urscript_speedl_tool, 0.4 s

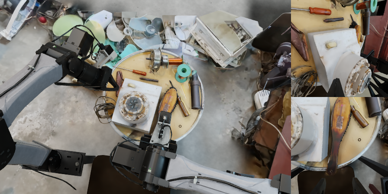R 42 706 49, 12 90 41, 97 -2 -23, 45. L -101 705 225, 65 74 -16, 71 -67 -20, 0. Camera 822, 0 97 26, 100 0 0

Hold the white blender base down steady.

speedl(in_tool([-0.064, -0.037, 0.030, -0.06, 0.00, 0.12]), a=5) # right
rq_move(126) # right
speedl(in_tool([0.000, -0.001, 0.008, 0.00, 0.01, 0.00]), a=5) # left
rq_move(255) # left
